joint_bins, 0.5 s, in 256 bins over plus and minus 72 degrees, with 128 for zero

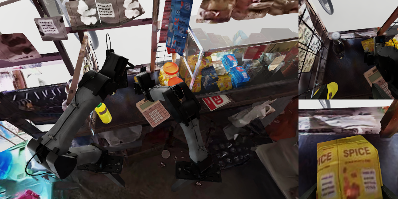R joints 37 129 78 7 15 15, 470 70 15, 70 22 -68, 28 -96 -1, 77. L joints -24 68 78 -62 -24 -27, 296 172 297, 68 15 -72, 20 -98 -1, 64. Camera -168 -7 919, 51 3 -86, 8 -100 1

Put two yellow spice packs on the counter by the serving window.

128 128 128 128 128 128 198 128 128 128 128 128 128 178
